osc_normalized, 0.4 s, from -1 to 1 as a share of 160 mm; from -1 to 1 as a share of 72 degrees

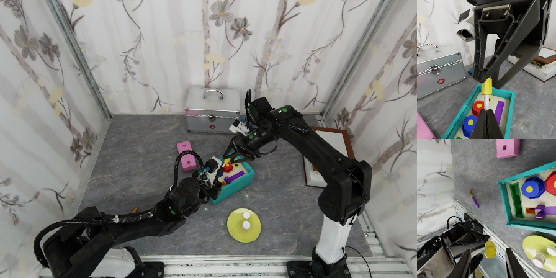R 312 -19 233, -13 70 -70, 12 -69 -72, 41. L 282 17 206, 78 -61 -13, -62 -78 -7, 5. Camera -127 59 881, 63 -1 -78, -1 -100 0

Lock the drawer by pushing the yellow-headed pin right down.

[0.004, -0.003, 0.001, 0.000, 0.000, 0.000, 0.16, -0.002, -0.004, -0.001, 0.001, 0.000, -0.002, 1.00]
